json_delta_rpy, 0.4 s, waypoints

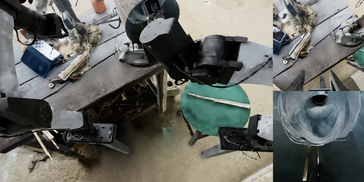R 236 27 329, 87 34 -37, 39 -92 8, 4. L 279 354 307, 46 -1 -89, -1 -100 1, 44. Camera -122 -3 708, 41 17 -90, 7 -99 -15

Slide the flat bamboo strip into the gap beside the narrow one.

{"right": {"position": {"x": -0.4, "y": -0.6, "z": -0.8}, "rotation": {"roll": -0.1, "pitch": 0.5, "yaw": 0.0}, "grip": 0.17}, "left": {"position": {"x": 0.1, "y": 0.0, "z": 0.1}, "rotation": {"roll": 0.0, "pitch": -0.1, "yaw": 0.0}, "grip": 0.48}}
